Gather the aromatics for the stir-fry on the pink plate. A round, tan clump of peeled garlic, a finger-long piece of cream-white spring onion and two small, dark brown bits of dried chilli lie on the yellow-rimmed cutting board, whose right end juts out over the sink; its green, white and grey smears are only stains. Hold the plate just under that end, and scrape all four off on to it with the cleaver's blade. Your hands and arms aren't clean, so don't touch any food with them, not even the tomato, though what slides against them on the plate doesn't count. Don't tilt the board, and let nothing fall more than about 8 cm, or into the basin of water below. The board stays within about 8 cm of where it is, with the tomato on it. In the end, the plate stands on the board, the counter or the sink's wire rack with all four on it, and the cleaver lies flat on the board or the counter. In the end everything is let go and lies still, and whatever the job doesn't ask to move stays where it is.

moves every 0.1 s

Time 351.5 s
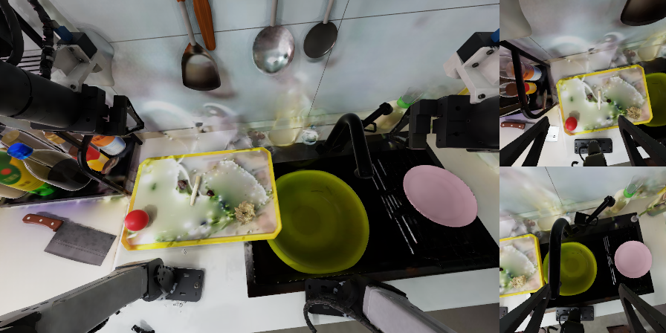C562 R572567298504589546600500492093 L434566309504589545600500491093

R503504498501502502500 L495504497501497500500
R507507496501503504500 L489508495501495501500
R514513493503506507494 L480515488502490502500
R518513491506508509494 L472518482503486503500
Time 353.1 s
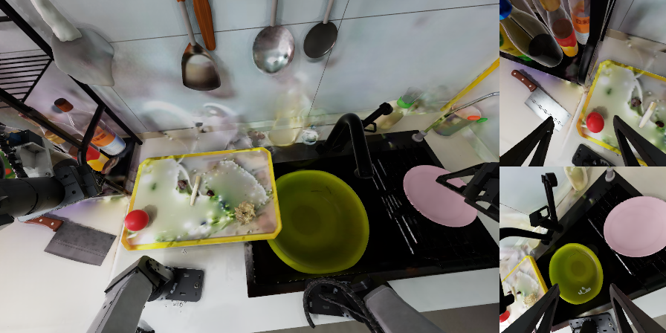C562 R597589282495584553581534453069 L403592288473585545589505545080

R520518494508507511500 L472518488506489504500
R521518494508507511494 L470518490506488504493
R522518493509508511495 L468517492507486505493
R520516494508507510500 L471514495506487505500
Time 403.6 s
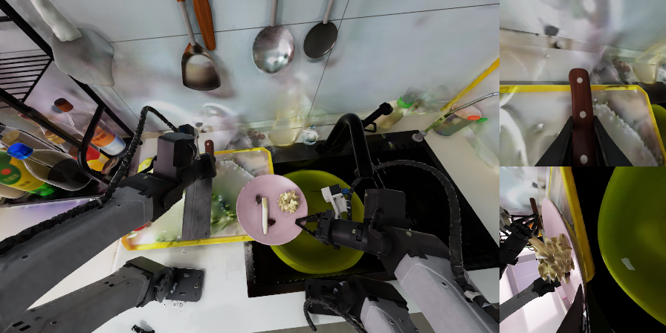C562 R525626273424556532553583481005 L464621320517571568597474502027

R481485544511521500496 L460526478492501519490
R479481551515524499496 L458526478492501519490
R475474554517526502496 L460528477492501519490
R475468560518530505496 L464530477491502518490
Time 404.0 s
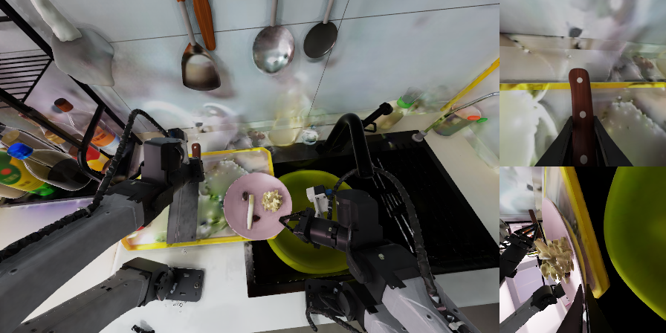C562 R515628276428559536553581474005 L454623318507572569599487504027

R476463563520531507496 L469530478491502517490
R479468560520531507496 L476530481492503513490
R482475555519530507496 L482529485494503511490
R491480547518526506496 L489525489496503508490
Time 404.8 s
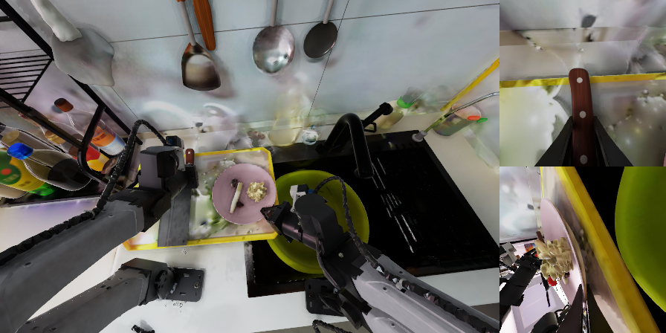C562 R504631283435559548547581464005 L448628317501572569600496503027

R513498522509514498496 L495522488493501504490
R513498520509514498496 L495522487493501504490
R514500518508513497496 L496521489494501504490
R514503516507513497496 L496519490494501504490
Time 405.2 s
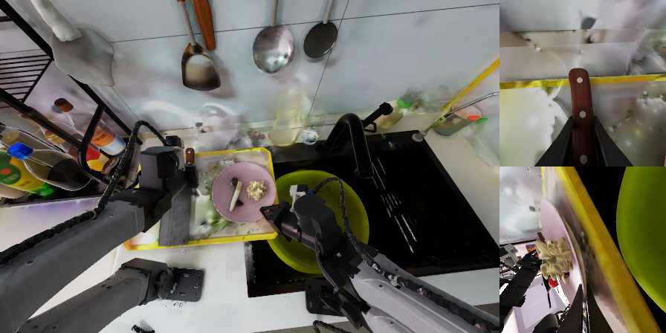C562 R503632283435558549546582465005 L448628318501571570600496503027

R514506514506512496496 L497517492495501503490
R514508513505512495496 L497516493495501503490
R515508512504511495496 L497516492495501503490
R516508511504511495496 L497518491494501503490
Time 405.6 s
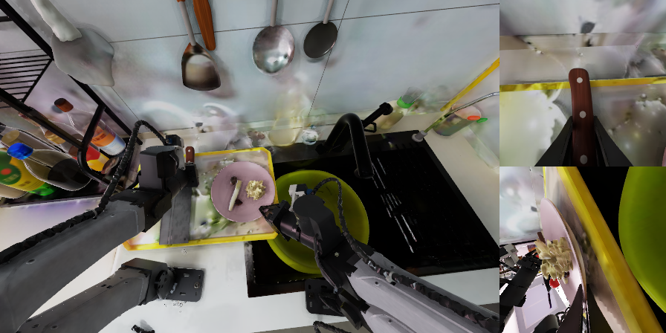C562 R503632284434557550545582465005 L448628319501570572600495503027

R517508510504511495496 L497518490494501503490
R516508510503511495496 L497519490493501503490
R516508510503511494496 L497519489493501503490
R516508510503511494496 L497519489493501503490
R517507510503511494496 L497519489493501503490
R517508510503511494496 L497519489493501503490
R517508510503511494496 L497519489493501503490
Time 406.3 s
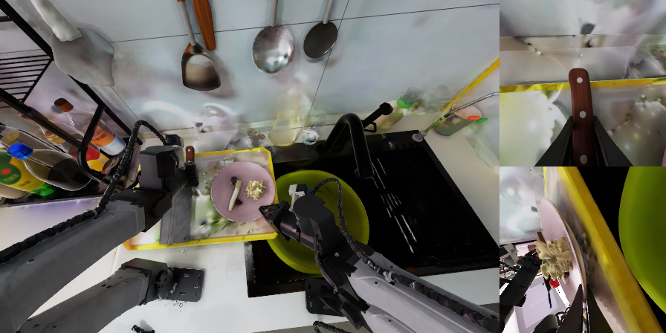C562 R503632284434556550545583466005 L448627319501569572600495503027

R517508510503511494496 L497519489493501503490
R517508510503511494496 L497518489494501503490
R517508510503511494496 L497513491495501503490
R516507510503511494496 L498507495497501502490
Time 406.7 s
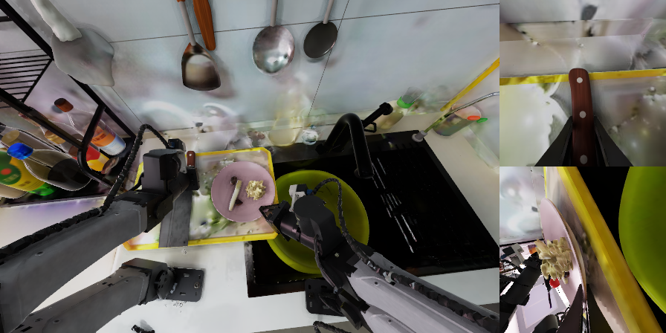C562 R503632284434556551544583466005 L448631317501573569600497502027

R516507510503511494496 L498504497
R516507510502511494496 L498503497
R516507510502510494496 L498503497
R515507510502510494496 L498504497
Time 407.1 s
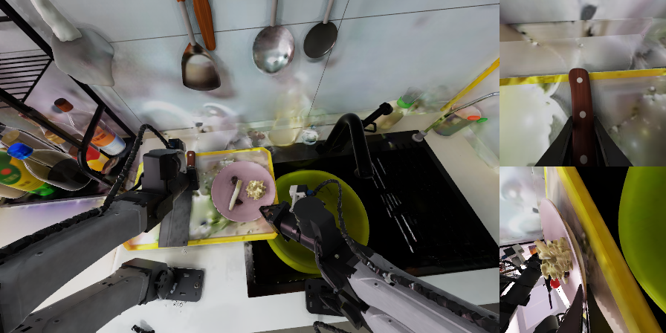C562 R503632284435556551544583466005 L448631317501573569600497502027

R515507509502509494496 L498504497
R515507509502509494496 L498503497
R515507509502509494496 L498504497
R515507509502509494496 L498504497
R514507509502509494496 L498504497
R514507509502509494496 L498504497
R515507509502509494496 L498503497
R514507509502509494496 L499503497
R514507509502509494496 L499503497
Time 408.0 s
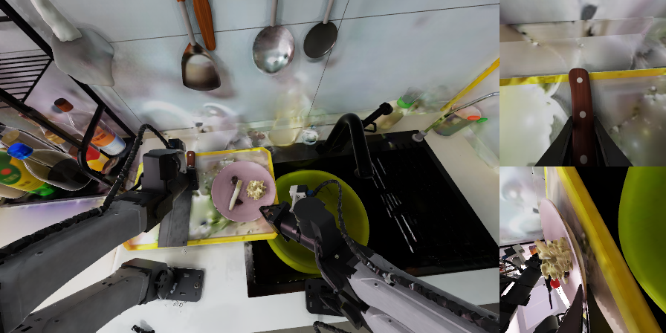C562 R503632284435555552544583466005 L448631317501573569600497502027

R514507509502509494496 L499503497
R513505511503509494514 L499504497
R512502512503509495500 L498505497
R507494515505508497510 L498505497498500501514
R504490516505508497500 L498505496498500501509
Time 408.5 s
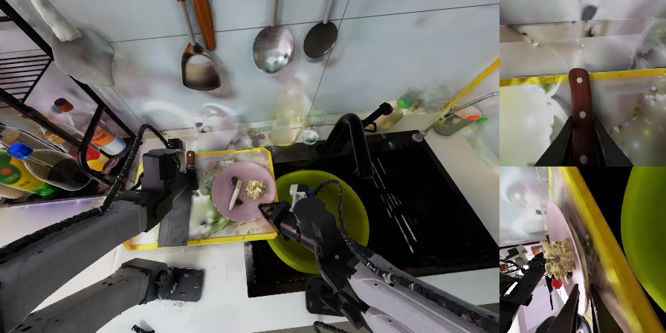C562 R503631285435554553542584466017 L447631317501572569600498502033

R503485517506508498507 L499502492497500501528
R503480518507507499507 L499500488496500501518
R508476513507506499505 L500488479497499501513
R513471508507505500500 L501478473497500501500
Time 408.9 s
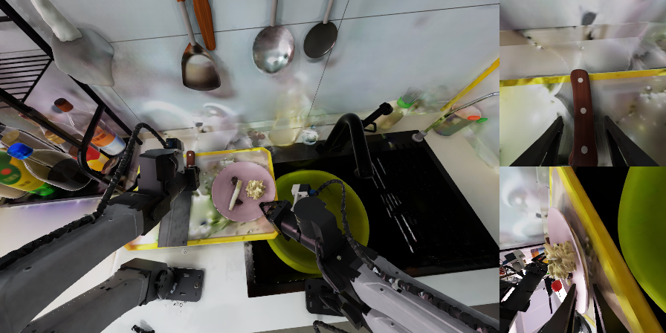C562 R505630285438556555543583465024 L447627315501571571600498501057

R510472508508504501500 L500484476496499501500
R512467502507501501500 L501484473495499500500
R513466493504498500500 L501482470493499500500
R512462492504497501500 L501483473494499500500
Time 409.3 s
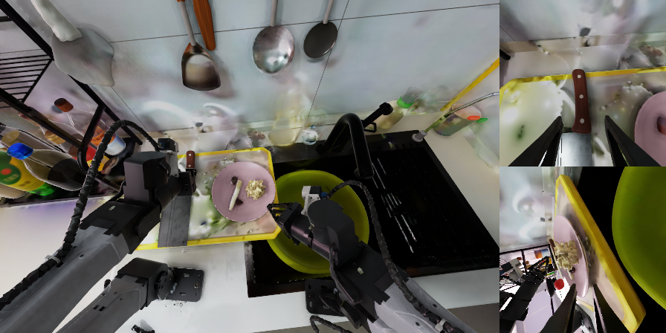C562 R510624282438554557541584465024 L448618310502569573600498500057

R507464494504497501500 L500488480495498500500
R504477494502497499500 L498503483492498500500
R504483495501497498500 L498508485492498500500
R503478499504498500500 L498505488494498500500
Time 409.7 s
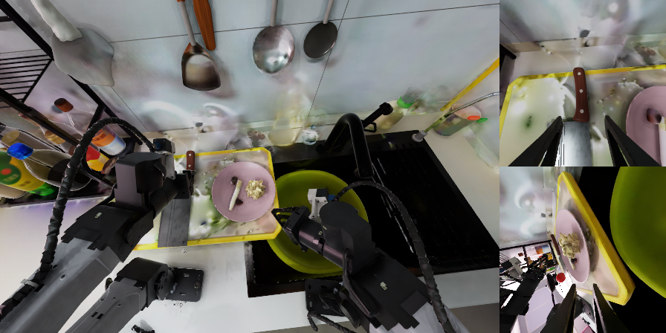C562 R512622278437558552543582462024 L448616306501570571600498500057

R501474505507499501500 L499501491496498500500
R498475505508498502500 L499501493497498499500
R497478505507498502500 L499502495497498499500
R496478505507498503500 L499502496497498499500
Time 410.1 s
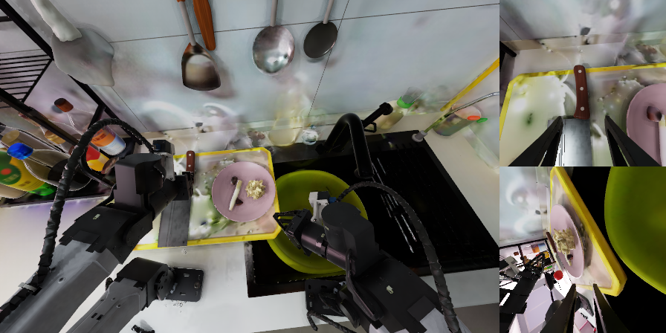C562 R513622275437561548545579459024 L448616306501571571600498501057

R496476508508499503500 L499502496
R496474511510499503500 L500502496
R496474513510500503500 L500502496
R496472514511500504500 L500502496
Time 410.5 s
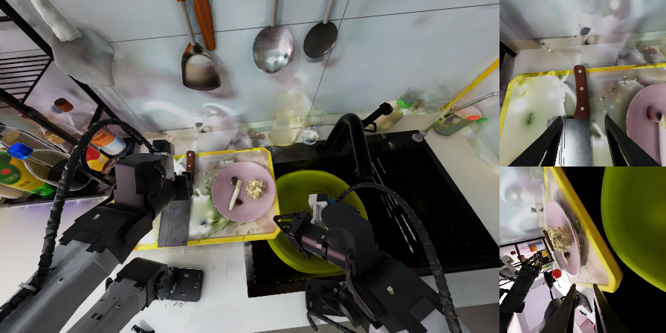C562 R513623274437562546546578458024 L448616306501571571600498501057

R496472514511500504500 L499502496
R496472515512500503500 L500502496
R495472514512500503500 L500502496
R495472514512500503500 L500502496
R495472515512501503500 L499502496
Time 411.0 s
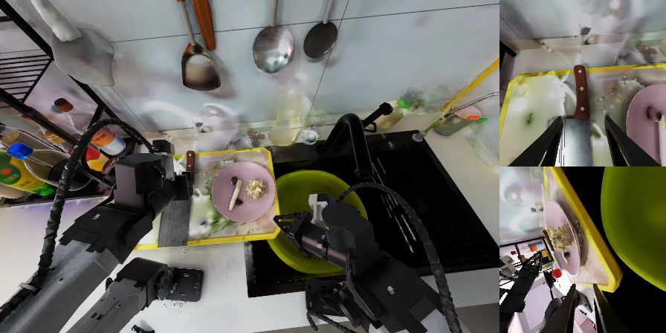C562 R513623274436562546546578458024 L448616305501571570600498501057

R496472515512501503500 L499502496
R496472515512501503500 L500501497
R496472515512501503500 L500501497
R496472515512501503500 L500500497
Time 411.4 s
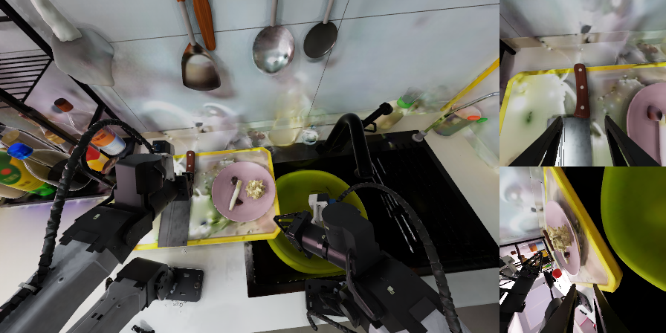C562 R513623274436562546546578458024 L448617305501572570600498502057

R496472515512501503500 L500500498
R496475514511501503500 L500500498
R497479512509501502500 L500500498
R497480512509501502500 L500499498
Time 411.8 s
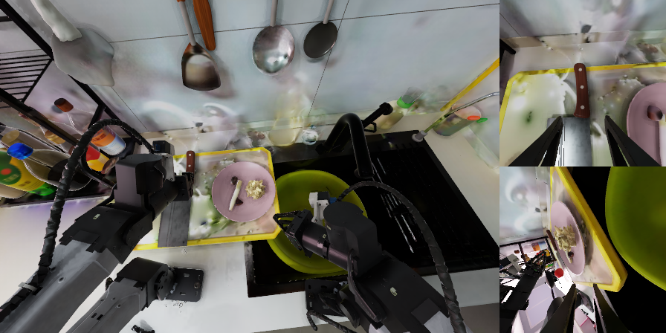C562 R512621274436560547545580459024 L448617305501572570600497502057

R497480512509501502500 L500499498
R497480512509501502500
R497480512509501502500
R497480512509501502500
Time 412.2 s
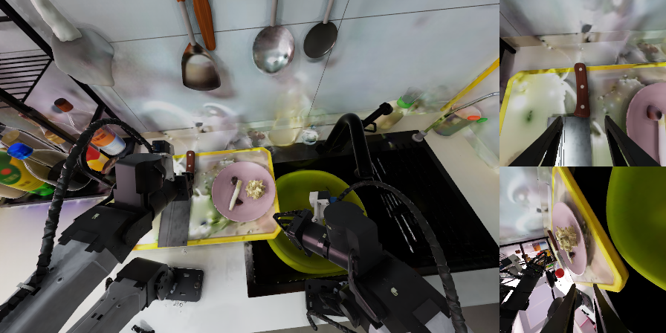C562 R512620275436559548544580461024 L448616305500572569600497502057

R497482510508500502500
R498488507506500502500
R499494504504500501500
R500497502
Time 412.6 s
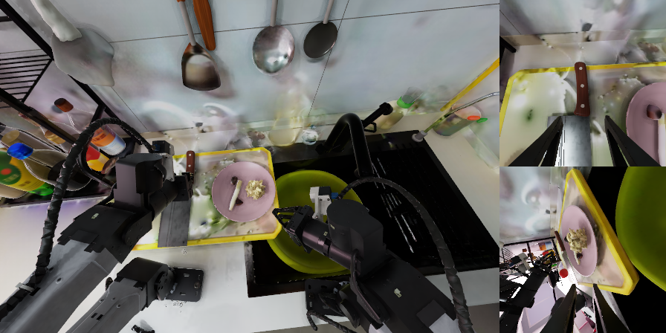C562 R512617277435556551543583465024 L448617304500573569600497503057

R500498502
hold
hold
hold
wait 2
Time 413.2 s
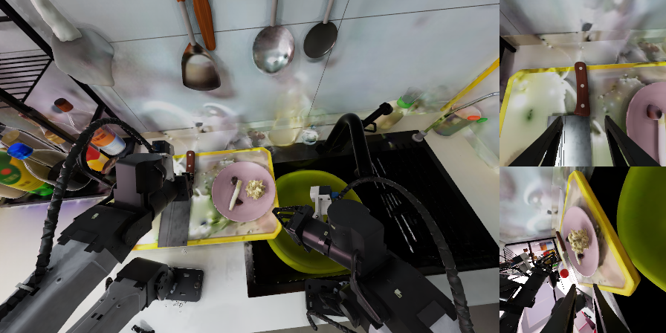C562 R512616277435555552543583466024 L448617304500573569600497503057

hold
hold
hold
hold
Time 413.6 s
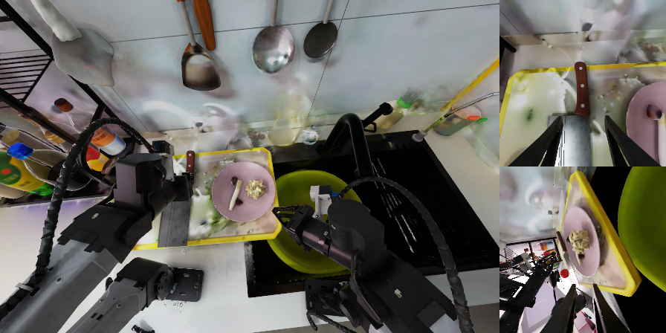C562 R512616277435555552543584466024 L448617304500573569600497503057

hold
hold
hold
hold
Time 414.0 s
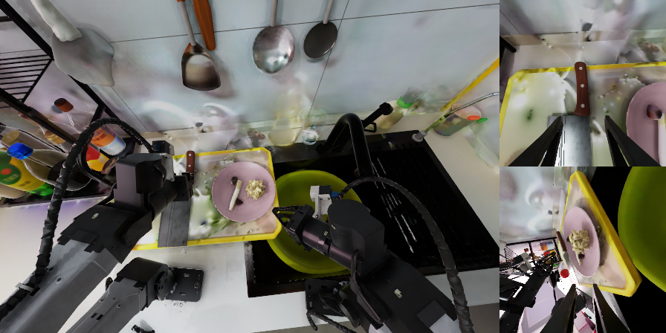C562 R512616277435555552543584466024 L448617304500573569600497503057

done
